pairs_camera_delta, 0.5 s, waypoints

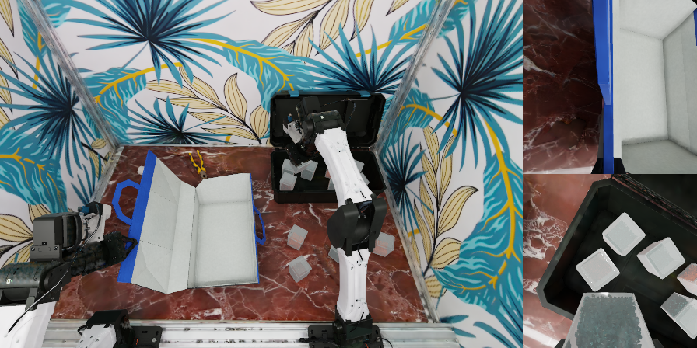R 123 -53 885, -11 27 96, 87 -43 22, 50. L -321 171 676, 33 -1 94, 89 -34 -32, 5. Camera 884, 1 -62 -78

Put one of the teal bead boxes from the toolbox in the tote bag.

R: position x=-141 y=+25 z=-41 rotation rx=+7.5 ry=-18.4 rz=-31.7 grip=-11 | L: position x=+0 y=+0 z=+0 rotation rx=+0.0 ry=+0.0 rz=-0.1 grip=-5
